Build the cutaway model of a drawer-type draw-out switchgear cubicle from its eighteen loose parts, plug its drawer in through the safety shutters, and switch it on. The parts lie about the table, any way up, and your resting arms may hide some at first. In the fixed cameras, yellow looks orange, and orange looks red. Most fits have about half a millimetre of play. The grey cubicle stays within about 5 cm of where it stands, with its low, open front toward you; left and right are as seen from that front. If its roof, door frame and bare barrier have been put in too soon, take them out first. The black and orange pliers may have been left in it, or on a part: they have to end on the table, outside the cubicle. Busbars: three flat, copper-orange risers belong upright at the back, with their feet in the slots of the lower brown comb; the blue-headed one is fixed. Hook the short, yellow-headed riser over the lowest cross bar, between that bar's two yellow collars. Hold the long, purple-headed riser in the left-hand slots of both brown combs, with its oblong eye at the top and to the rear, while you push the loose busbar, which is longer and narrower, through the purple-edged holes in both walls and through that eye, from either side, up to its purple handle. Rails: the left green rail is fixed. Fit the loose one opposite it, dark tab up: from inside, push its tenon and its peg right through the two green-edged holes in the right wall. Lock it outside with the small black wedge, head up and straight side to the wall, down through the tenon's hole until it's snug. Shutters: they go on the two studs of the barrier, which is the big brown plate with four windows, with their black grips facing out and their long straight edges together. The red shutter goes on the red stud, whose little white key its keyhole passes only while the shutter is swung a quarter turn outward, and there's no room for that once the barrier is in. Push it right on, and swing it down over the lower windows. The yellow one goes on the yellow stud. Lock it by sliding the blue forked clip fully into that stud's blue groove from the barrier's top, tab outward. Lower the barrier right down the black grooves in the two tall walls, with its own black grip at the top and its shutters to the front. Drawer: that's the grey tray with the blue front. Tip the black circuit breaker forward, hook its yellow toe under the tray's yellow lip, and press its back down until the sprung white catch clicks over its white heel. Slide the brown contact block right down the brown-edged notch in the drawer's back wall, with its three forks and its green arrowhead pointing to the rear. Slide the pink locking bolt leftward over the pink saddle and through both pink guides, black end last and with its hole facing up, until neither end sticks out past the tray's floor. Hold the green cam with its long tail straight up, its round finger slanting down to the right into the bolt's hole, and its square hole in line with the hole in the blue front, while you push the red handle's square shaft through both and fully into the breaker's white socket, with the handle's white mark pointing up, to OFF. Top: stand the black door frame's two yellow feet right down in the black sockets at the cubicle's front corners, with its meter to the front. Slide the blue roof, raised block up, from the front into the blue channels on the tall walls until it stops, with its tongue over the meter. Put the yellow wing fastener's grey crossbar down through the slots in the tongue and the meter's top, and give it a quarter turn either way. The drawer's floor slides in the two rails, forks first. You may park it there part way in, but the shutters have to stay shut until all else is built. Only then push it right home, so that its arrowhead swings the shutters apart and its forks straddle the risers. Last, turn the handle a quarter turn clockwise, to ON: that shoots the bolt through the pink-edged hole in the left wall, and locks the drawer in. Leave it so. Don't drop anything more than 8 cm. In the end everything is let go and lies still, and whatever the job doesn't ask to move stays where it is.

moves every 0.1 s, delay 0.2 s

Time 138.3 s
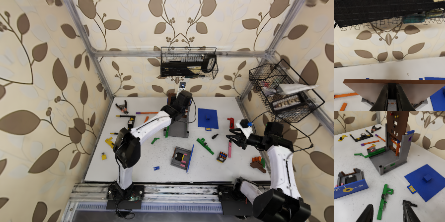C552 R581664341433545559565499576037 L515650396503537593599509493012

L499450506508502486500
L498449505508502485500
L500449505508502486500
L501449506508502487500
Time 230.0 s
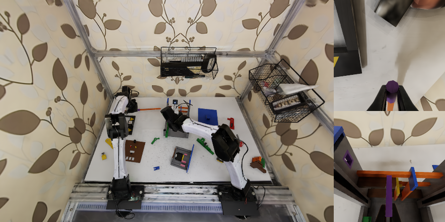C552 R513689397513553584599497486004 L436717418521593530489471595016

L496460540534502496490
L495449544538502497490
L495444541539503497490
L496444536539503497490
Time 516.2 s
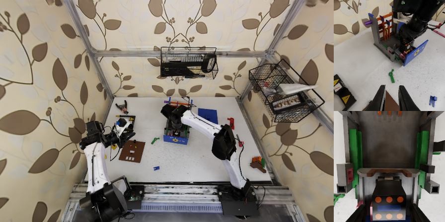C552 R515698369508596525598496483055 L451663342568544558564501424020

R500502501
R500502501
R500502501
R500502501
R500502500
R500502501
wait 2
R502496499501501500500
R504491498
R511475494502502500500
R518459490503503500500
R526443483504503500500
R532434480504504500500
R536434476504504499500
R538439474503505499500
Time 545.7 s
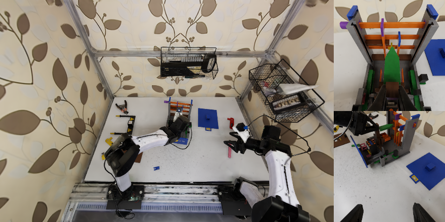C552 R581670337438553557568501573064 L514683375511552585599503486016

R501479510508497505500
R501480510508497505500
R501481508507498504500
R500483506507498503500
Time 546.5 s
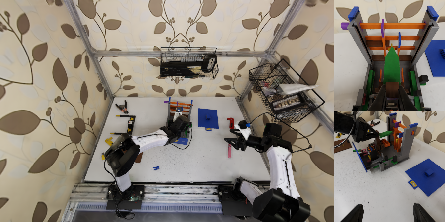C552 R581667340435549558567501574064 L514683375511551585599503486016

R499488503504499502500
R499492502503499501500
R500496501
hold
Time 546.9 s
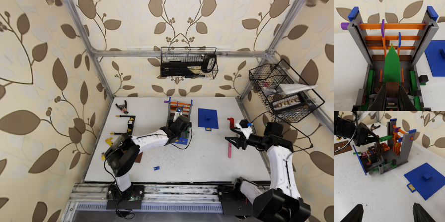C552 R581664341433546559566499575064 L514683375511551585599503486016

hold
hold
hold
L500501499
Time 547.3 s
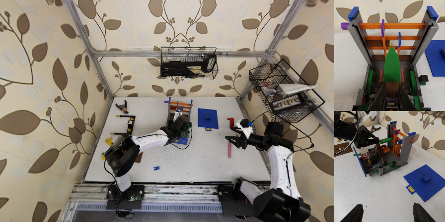C552 R581663341433545559566499575064 L514683375511551585599503486016

L500503499
L500504499
L500505500
L501504500
L501503501
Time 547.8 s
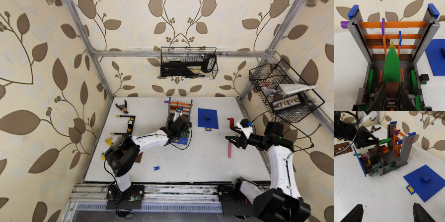C552 R581663341433545559566498576064 L513684375510552585599503486016

L502502501
L502502501
L502502501
L502503501
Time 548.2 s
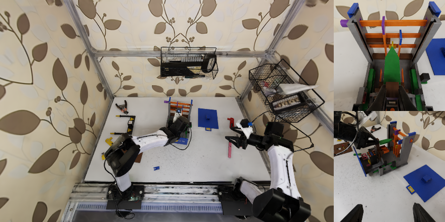C552 R581663341433545559566499576064 L513684375510552585599503486016

L501504501
L501504500
L501505500
L501505500
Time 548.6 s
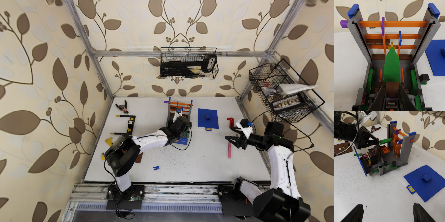C552 R581663341433545559566499576064 L513684375511551585599502486016

L501505501
L501505500
L501505500
L501505500
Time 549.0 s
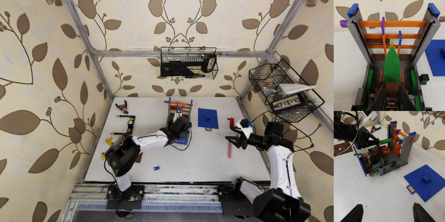C552 R581663341433545559566499576064 L513684375511551585599502486016

L500506500
L500505500
L500507500
L501507500
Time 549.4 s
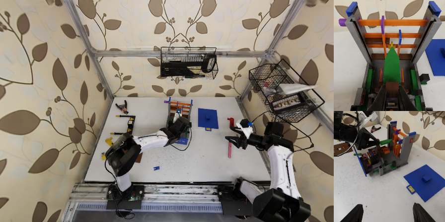C552 R581663341433545559566499576064 L513686375511551585599503486016

L501508500
L501509500
L500510500
L500510500
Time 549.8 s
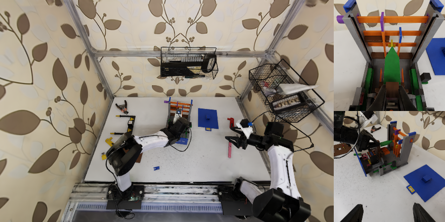C552 R581663341433545559566499576064 L514687375511551585599502486016

L501510500
L501510500
L501509499
L501508500
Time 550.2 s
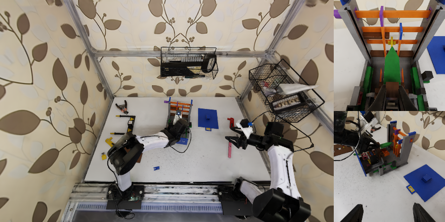C552 R581663341433545559566499575064 L514690375511551585599502486016

L501507500
L500509499499500501490
L499509497498501501490
L499509497497501502490
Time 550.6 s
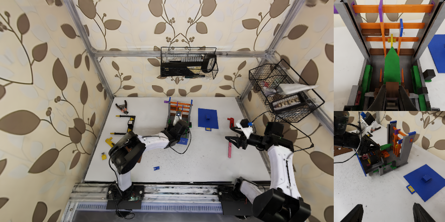C552 R581663341433545559566499575064 L514693375511551585599502486016

L498512496497501503490
L498514494496501504490
L497517494495501504490
L496519493494501505490
L494522493493501506490
L494524491492502507490
L494524491492502507490
L495524491493502507490
L495524491493502506490
L495524491492502506490
L494524491492502506490
L500500500500500500490
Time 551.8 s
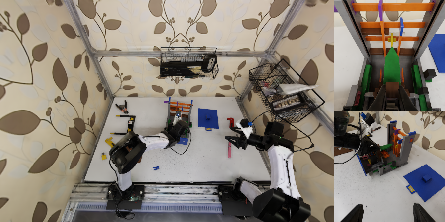C552 R581663341433545559566499575064 L514693375511551585599502486016

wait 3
L500501500500500500514
L500501500500500500511
L500501500500500500509
L501496501
L501493502
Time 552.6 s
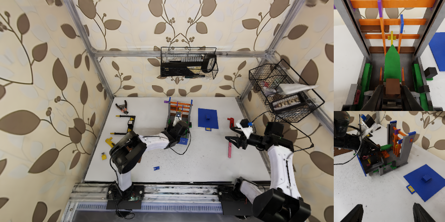C552 R581663341433545559566499575064 L513695375511552585599503486026

L501493502
L501493502
L501493502
L500491499
L500488495501499498500
L499486492
L497484490
L497483489502498498500
L496488492
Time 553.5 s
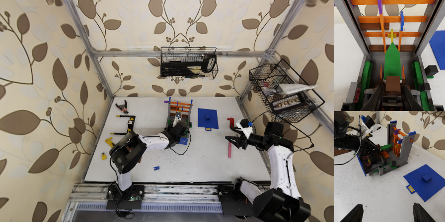C552 R581663341433545559566499575064 L513694374511553584599503486026

L494493491
L493495490500499501500
L493494489
L494491489
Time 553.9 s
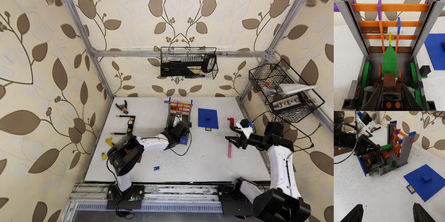C552 R581663341433545559566499575064 L514692372512552585599502486026

L495492492
L495494494
L495496496
L495496497
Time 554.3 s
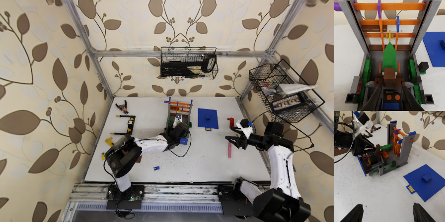C552 R581663341433545559566499575064 L514691370512552584599502485026

L495495497
L495495497
L496496498
L497497499
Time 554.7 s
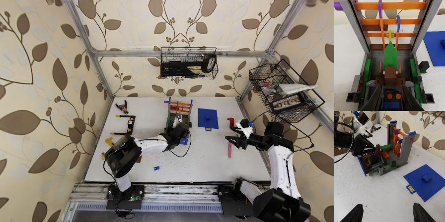C552 R581663341433545559566499575064 L513690369512552585599502485026

hold
hold
hold
hold
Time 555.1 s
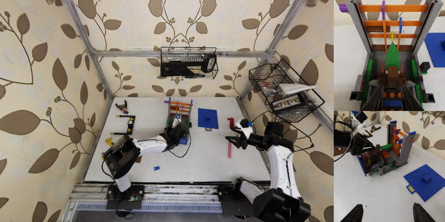C552 R581663341433545559566499575064 L512690369511551585599502486026

hold
R503499501500502498500 L495496499499501501500
R506499501500503496500 L489493498498502503500
R509498501501504494500 L478487493495504505500
R510497501501505493500 L471484487493507507500
R509498500501504493500 L467486486492508508500
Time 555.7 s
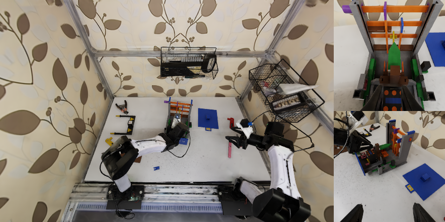C552 R583663342436547560567497574064 L510687368511552585599503486026

R510498499501505492500 L466491481490510509500
R512497499501505491500 L467498477488511510500
R512497499501506490500 L468502475487512511500
R513494499502506488496 L466505474486513511500
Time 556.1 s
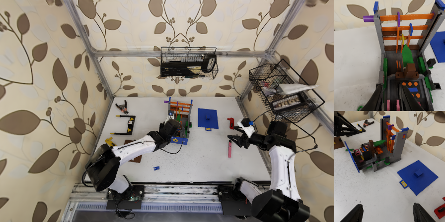C552 R586663342442551564570492571064 L498678364512556582598506481026

R514492499502506485500 L464509475485515511500
R513492500502506485500 L468512477486514510500
R500484504505503484493 L469517482484517509500
R486479506507500482493 L471521486483520507500
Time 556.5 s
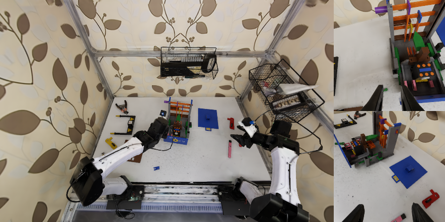C552 R589661342451555567573483567061 L487675359513564576596511474026

R483478507508499485500 L478520490485518505500
R481482512505502490493 L479517486486522502500
R478490516501506495493 L478513482486526499500
R482495515499506498500 L485509485489522497500
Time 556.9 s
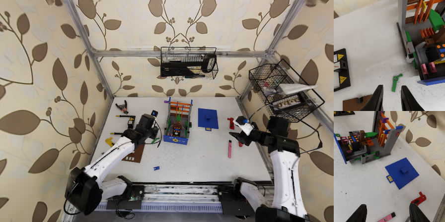C552 R583655343458558569566467568051 L474679357516575564591513462026

R494505514495510501500 L486503481492524494500
R505514515492513502500 L489498477494528489500
R505520512489513503500 L484489475499528485500
R502524509488511504500 L485482473503528482500
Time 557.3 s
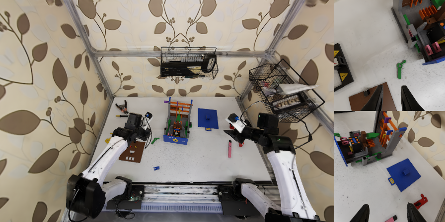C552 R578657346461563567568471567048 L463681354527580554585507448026

R504529505485513504495 L496475472509528480500
R505536502482514504495 L499470473513526478500
R507540499480516503500 L503464477518523479500
R509542496478517503500 L503461479521520479500
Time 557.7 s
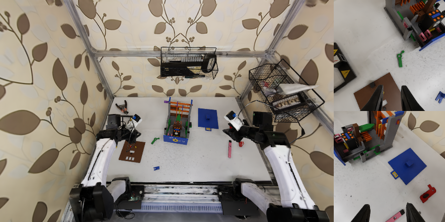C552 R579664348466571561576483563043 L452677348545573552577498436026

R510540493478518503500 L505460483522516481500
R512539491478518502500 L504460486522513482500
R513538489478519502500 L508468491517511486500
R514537488479520501500 L510477494512510489500
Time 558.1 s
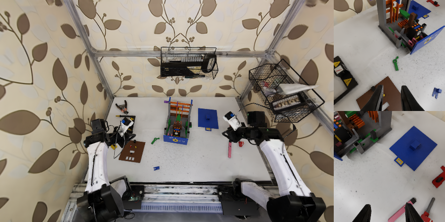C552 R582674348473582550585497552043 L448669343558557558570500429026

R515535487479522500494 L511483497508508491500
R516534486480522500494 L509485499505506493500
R518532486480523499500 L507487500504505493500
R518532485481524498500 L506488500503504494500
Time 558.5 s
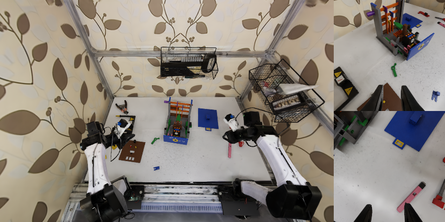C552 R586683346479591537593507535038 L449667341563550559567503426026

R519531483481524497500 L505489501503503494500
R519530482481524497500 L503492501502502496500
R519529481482524496500 L502494500501501497500
R519528480482524495500 L500497500
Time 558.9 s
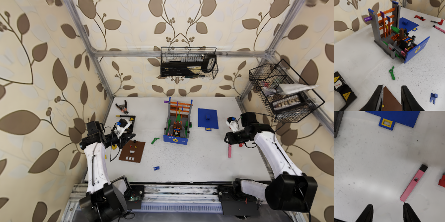C552 R591691343487596524599510513038 L451664341567546558564502423026

R519527477482524494500
R519526476482525494500
R519527476482524493500
R517526476483522493500
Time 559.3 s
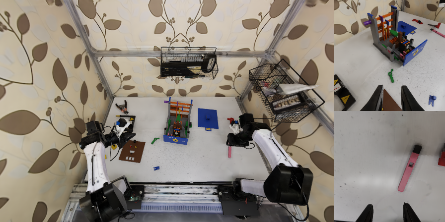C552 R596697340495599511599506490038 L451663341569545558564501423026

R515522479486518493500
R510520483490512494500
R507518487494507496500
R505518489495504497500
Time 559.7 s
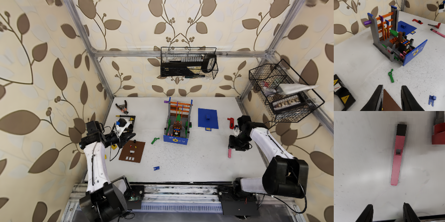C552 R600703336500600499596500473038 L451663341569545558564501423026

R504517493497503497500
R504516495498502497500
R504516495498502497500
R504515495498501498500
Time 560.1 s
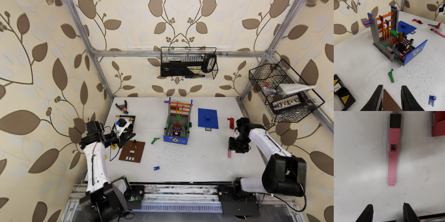C552 R600707334501600497595498470038 L451663341569545558564501423026

R504513495498501498500
R503510495498501498500
R503508494498501498500
R503507494497501498500
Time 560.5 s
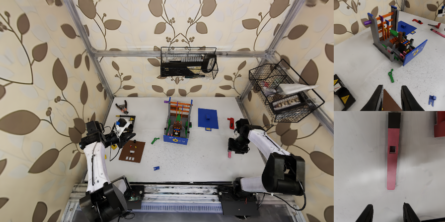C552 R600709335501600498595498470038 L451663341569545558564501423026

R502507493497501498500
R502507493497501498500
R502506494497501498500
R502504496
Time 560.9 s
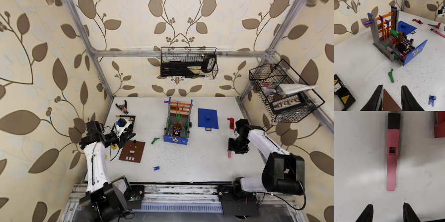C552 R601710334502600497595497469038 L451663341569545558564501423026

R501502498
hold
hold
hold
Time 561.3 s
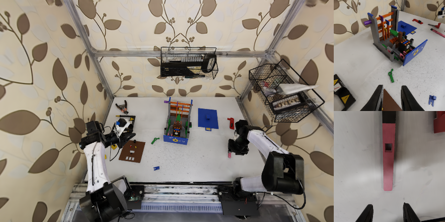C552 R601711333503600495595496469038 L451663341568545558564501423026

hold
R500507501
R499515501
R499520501501499500500
R499520503
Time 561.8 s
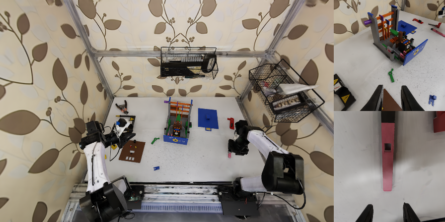C552 R601713333503600495595495469038 L451664341568545558564501423026

R500516506
R500513507
R500511506
R500509505
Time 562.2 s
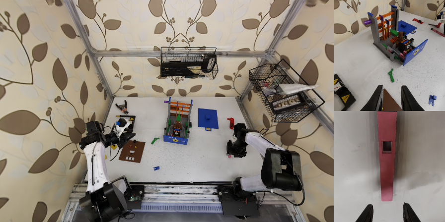C552 R601719332503600494595495469038 L451664341568545558564501423026

R500506504
R500506503
R500507502
R500507501
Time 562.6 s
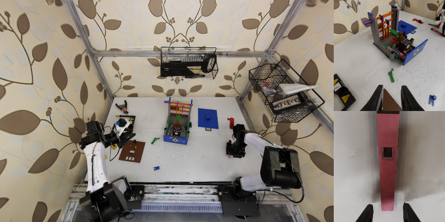C552 R601721333503600496595496468038 L451664341568545558564501423026

R500506501
R500503502
R500502502
hold
